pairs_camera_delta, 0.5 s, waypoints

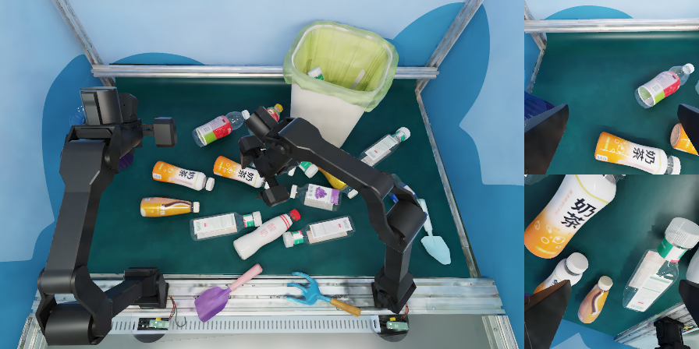R -29 19 801, -45 44 78, 41 87 -26, 86. L -280 -117 709, -2 -38 93, 100 1 2, 86. Camera 863, 2 -46 -89

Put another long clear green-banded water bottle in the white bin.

R: position x=-12 y=+74 z=+12 rotation rx=-16.0 ry=+11.1 rz=+7.3 grip=+1 | L: position x=+0 y=+0 z=+0 rotation rx=+0.1 ry=+0.0 rz=+0.0
